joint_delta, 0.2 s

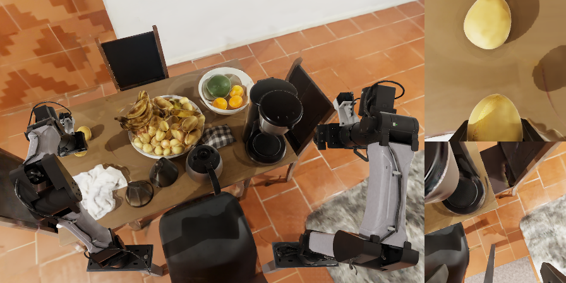R joints -13 77 99 -85 -6 -11, 274 -351 302, 45 2 -89, 1 -100 -2, 92. L joints 29 107 83 -47 6 12, 376 500 90, 32 6 -95, 27 -96 3, 46. Camera -103 4 934, 51 -1 -86, -2 -100 0

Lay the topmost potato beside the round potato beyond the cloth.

L539543549519480474454
